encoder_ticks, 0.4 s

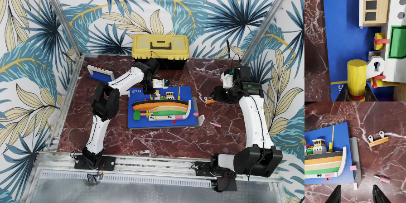R joints -3 73 76 -65 -13 4, 300 -280 224, 43 21 -88, -2 -97 -25, 43. L joints -31 126 108 -58 6 52, 405 38 75, 13 -22 -97, -99 -10 -11, 23. Camera -179 10 979, 50 2 -87, 5 -100 1
2011,2883,2909,1307,1897,2095,43,1691,3477,3277,1384,2120,2643,23

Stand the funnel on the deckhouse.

2011,2883,2909,1307,1897,2095,43,1692,3479,3262,1403,2120,2644,0
